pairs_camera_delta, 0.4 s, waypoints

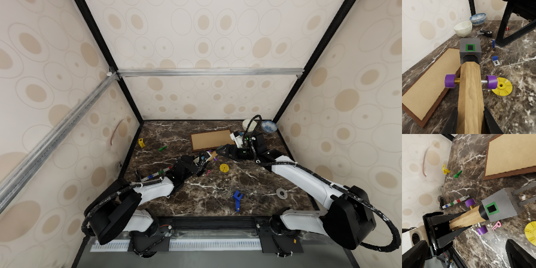R 118 103 690, -78 8 62, 62 30 73, 92. L 30 147 734, 68 -26 69, 60 74 -30, 28. Camera 799, 0 -63 -77

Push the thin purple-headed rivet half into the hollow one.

R: position x=+0 y=+3 z=+0 rotation rx=-22.1 ry=+13.6 rz=+5.5 grip=+1 | L: rotation rx=-0.1 ry=-0.1 rz=+0.0 grip=-28
